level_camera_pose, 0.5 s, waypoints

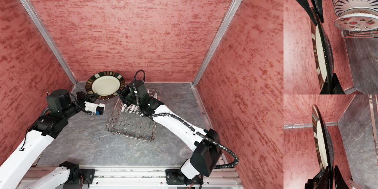R -126 489 415, -74 33 59, 27 94 -20, 7. L -244 486 389, 43 36 83, -19 93 -31, 7. Camera 799, 1 77 63, 100 -1 0
R468622354426533559527594480007 L439622347543536583481593469007

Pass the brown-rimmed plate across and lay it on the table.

R468620355426529561523596482000 L438619346540536584477593471000
